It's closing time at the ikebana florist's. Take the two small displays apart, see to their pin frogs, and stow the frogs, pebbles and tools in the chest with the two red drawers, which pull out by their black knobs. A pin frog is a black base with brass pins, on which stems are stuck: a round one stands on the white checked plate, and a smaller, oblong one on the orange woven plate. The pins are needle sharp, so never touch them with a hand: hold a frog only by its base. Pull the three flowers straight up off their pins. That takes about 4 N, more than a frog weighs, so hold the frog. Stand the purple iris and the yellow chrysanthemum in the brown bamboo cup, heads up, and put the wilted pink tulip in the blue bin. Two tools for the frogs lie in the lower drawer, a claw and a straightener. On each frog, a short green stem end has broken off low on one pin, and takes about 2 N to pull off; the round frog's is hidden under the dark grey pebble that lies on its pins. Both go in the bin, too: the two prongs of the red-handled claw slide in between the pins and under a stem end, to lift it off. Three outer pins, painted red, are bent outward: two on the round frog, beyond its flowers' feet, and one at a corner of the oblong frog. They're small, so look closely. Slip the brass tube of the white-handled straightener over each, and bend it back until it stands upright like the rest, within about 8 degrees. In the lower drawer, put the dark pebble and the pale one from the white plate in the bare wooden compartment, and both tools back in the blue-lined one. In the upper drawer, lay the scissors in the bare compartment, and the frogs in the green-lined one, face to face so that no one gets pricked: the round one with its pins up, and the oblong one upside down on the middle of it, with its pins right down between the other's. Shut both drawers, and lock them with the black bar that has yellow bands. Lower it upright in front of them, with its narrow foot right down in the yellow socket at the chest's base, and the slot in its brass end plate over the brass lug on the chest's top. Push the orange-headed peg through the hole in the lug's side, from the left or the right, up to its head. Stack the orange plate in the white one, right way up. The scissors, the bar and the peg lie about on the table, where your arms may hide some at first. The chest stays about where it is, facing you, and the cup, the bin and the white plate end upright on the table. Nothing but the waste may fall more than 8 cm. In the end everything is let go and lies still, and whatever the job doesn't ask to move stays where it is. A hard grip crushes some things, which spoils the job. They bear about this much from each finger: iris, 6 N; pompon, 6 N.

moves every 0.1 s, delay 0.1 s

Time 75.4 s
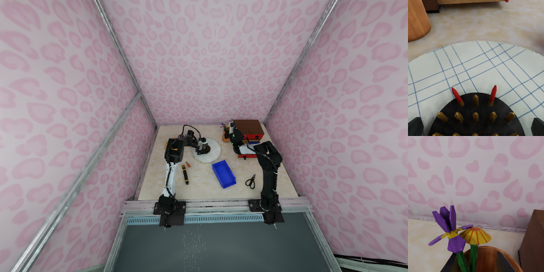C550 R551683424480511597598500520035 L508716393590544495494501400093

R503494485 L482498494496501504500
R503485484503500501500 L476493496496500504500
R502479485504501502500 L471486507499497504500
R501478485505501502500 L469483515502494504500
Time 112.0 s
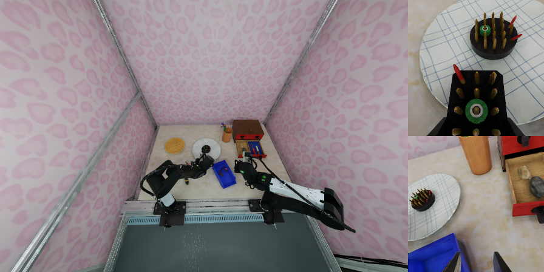C550 R561687348487551585597524500030 L497709362501563578600505495048

R518503520492487495500
R517499522494487497500
R516496524495488498500
R517498525496489498500
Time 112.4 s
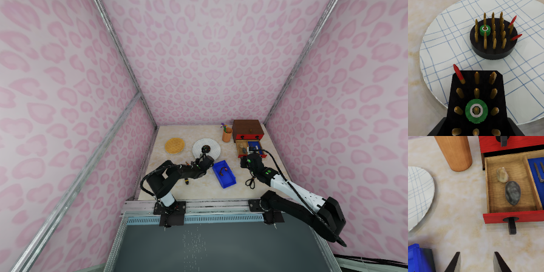C550 R573689355491560580599516499030 L497709362501563578600505495048

R518498525497489498500
R510497519499490499500
R510496521500491499500
R514497524500492499500
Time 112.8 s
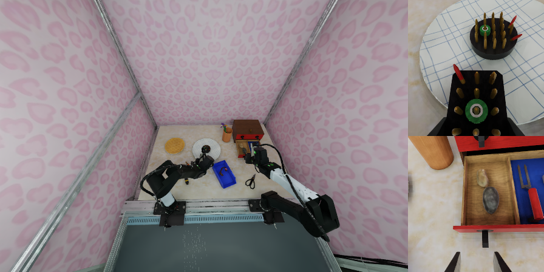C550 R582692362493566574599510500030 L497709362501563578600505495048

R523498529499494498500
R517495525501495499500
R514496525502494500500
R517500525502495500500
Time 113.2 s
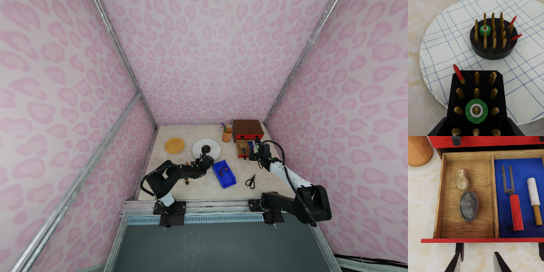C550 R591695368497572569600504499030 L497709362501563578600505495048

R523503528501497500500
R518500525502497500500
R512497523503496501500
R510495522504496501500
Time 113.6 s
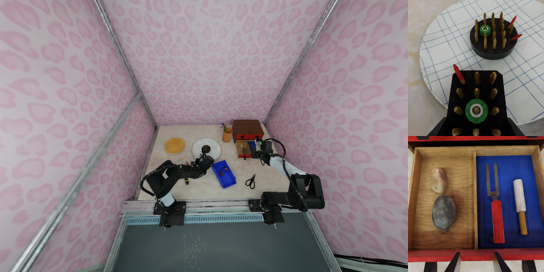C550 R600700373501576565600501498030 L497709362501563578600505495048

R510496520504497501500
R508497518504497502500
R506495516504497502500
R504494516505497503500
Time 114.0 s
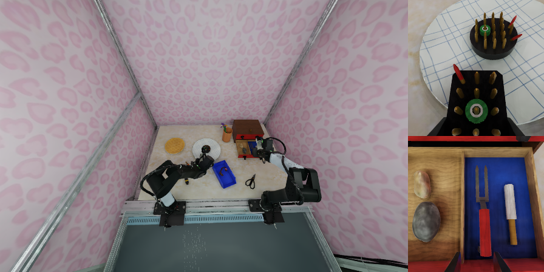C550 R604702376503578562600498497030 L497709362501563578600505495048

R503493515505497503500
R503494514505498503500
R503495514504498503500
R503494514504498503500
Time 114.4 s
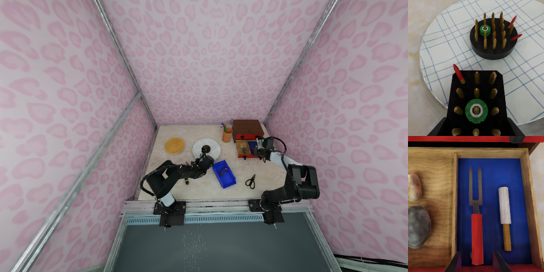C550 R606703378504579561600497497030 L497709362501563578600505495048

R501493513505498503500
R499492510505497503500
R498492509505497504500
R497492509505497504500
